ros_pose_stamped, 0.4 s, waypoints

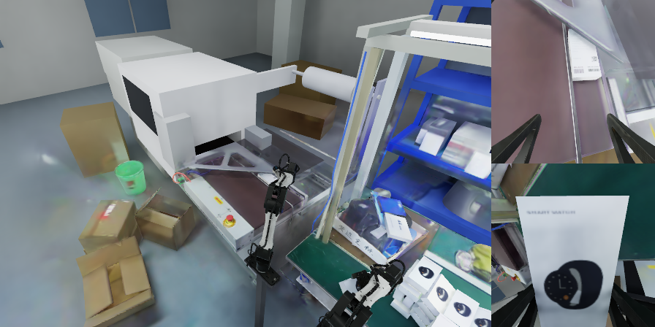R 200 -167 123, 20 45 -87, -35 -80 -49, 80. L 423 518 163, 24 61 -76, 97 -20 14, 94. Camera -572 -286 1244, 53 61 -59, 75 -66 0
right_pose: {position: {x: 0.2004, y: -0.1667, z: 0.1234}, orientation: {x: -0.946, y: 0.198, z: -0.056, w: 0.249}}
right_gripper: {position: 0.0805}
left_pose: {position: {x: 0.4229, y: 0.5182, z: 0.1630}, orientation: {x: -0.711, y: -0.610, z: -0.308, w: 0.165}}
left_gripper: {position: 0.0939}

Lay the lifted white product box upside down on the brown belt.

right_pose: {position: {x: 0.2162, y: -0.1411, z: 0.1553}, orientation: {x: -0.917, y: 0.207, z: -0.083, w: 0.332}}
right_gripper: {position: 0.0584}
left_pose: {position: {x: 0.4043, y: 0.4558, z: 0.1774}, orientation: {x: -0.742, y: -0.597, z: -0.303, w: 0.036}}
left_gripper: {position: 0.0933}
